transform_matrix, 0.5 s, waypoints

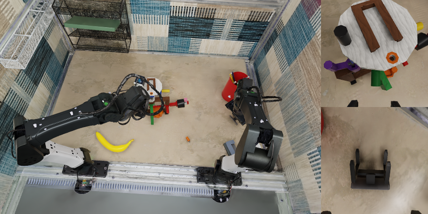R 280 -399 100, 21 -29 -93, -82 -58 -1, 73. L 232 59 247, 66 -25 -70, -32 -95 4, 31. Camera -184 -28 946, 49 1 -87, 6 -100 2
right matrix: 0.534 -0.818 0.215 0.280 -0.764 -0.575 -0.292 -0.399 0.362 -0.009 -0.932 0.100; gripper: 0.073
left matrix: 0.677 -0.318 0.664 0.232 -0.196 -0.947 -0.254 0.059 0.710 0.042 -0.703 0.247; gripper: 0.031

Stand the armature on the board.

right matrix: 0.510 -0.834 0.210 0.288 -0.766 -0.551 -0.331 -0.406 0.392 0.008 -0.920 0.104; gripper: 0.074
left matrix: 0.677 -0.318 0.664 0.233 -0.196 -0.947 -0.254 0.059 0.710 0.042 -0.703 0.246
